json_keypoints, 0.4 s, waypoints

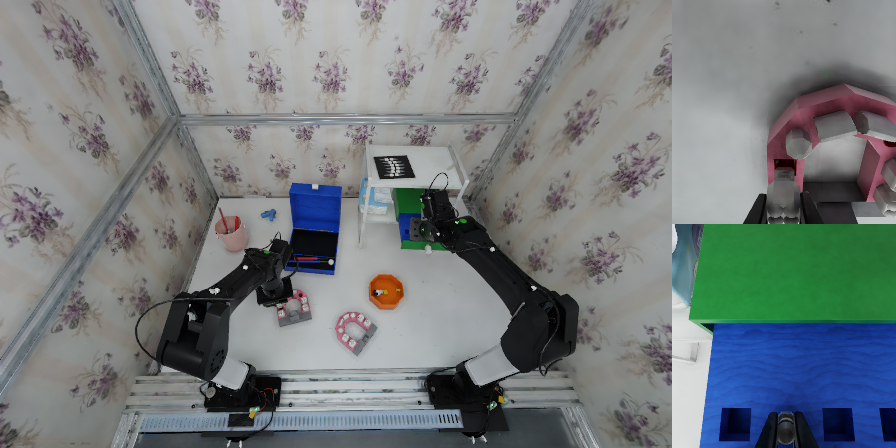R 409 -217 214, 65 -5 -76, -6 -100 1, 10. L 237 229 58, 0 0 -100, 24 -97 0, 19. Camera -119 65 882, 63 -2 -77, -1 -100 1
{"right": {"points": [331.0, -211.7, 305.1, 410.1, -202.0, 214.1, 408.2, -232.3, 214.3]}, "left": {"points": [236.3, 229.7, 177.6, 241.4, 210.7, 57.6, 232.1, 248.2, 57.5]}}

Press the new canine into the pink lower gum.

{"right": {"points": [328.0, -211.5, 327.8, 406.6, -204.7, 236.6, 405.1, -229.3, 236.8]}, "left": {"points": [236.3, 229.7, 177.6, 240.8, 212.8, 57.6, 232.6, 246.1, 57.5]}}
